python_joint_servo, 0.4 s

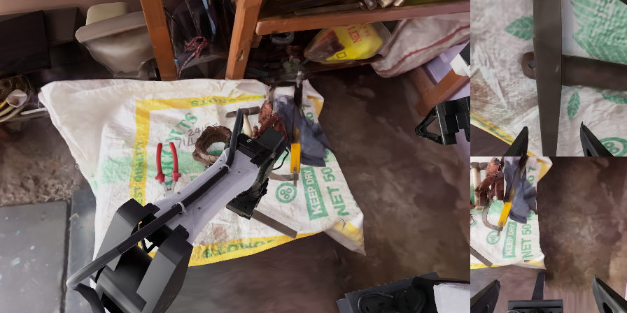R joints -13 77 99 -86 -5 -11, 270 -357 306, 45 -1 -89, -2 -100 0, 92. L joints -48 130 106 -65 1 -98, 295 -16 34, 1 -1 -100, 78 -63 1, 53. Camera 73 58 679, 49 -10 -87, -20 -98 0
right.servo_j([-0.233, 1.351, 1.721, -1.494, -0.087, -0.185])
right.gripper.move(0.092)
left.servo_j([-0.835, 2.272, 1.843, -1.140, 0.012, -1.718])
left.gripper.move(0.053)

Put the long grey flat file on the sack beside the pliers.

left.servo_j([-0.837, 2.297, 1.797, -1.101, 0.011, -1.713])
left.gripper.move(0.054)
